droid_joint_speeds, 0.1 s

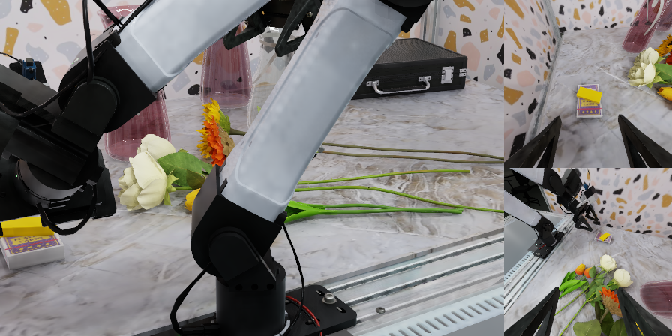R joints 40 126 118 -54 -56 -56, 306 124 204, -31 80 -51, 94 35 -2, 81. L joints 63 60 23 -21 52 51, 212 439 84, 86 -6 -50, -6 -100 1, 84. Camera -522 598 400, 81 -46 -36, -49 -87 0

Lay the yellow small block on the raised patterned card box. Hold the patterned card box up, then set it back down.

done
